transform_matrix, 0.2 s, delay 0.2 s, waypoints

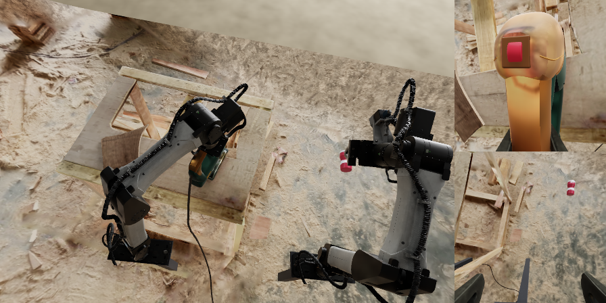R 274 -351 999, 47 1 -88, 1 -100 -1, 94. L 306 105 933, 37 13 -92, -33 -91 -26, 29. Camera -102 14 1655, 47 3 -88, 9 -100 1
right matrix: 0.884 0.011 0.468 0.274 0.006 -1.000 0.013 -0.351 0.468 -0.008 -0.884 0.999; gripper: 0.094
left matrix: 0.869 -0.328 0.370 0.306 -0.399 -0.907 0.133 0.105 0.292 -0.263 -0.920 0.933; gripper: 0.029

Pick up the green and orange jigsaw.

left matrix: 0.832 -0.322 0.452 0.312 -0.404 -0.910 0.095 0.105 0.381 -0.261 -0.887 0.962; gripper: 0.000
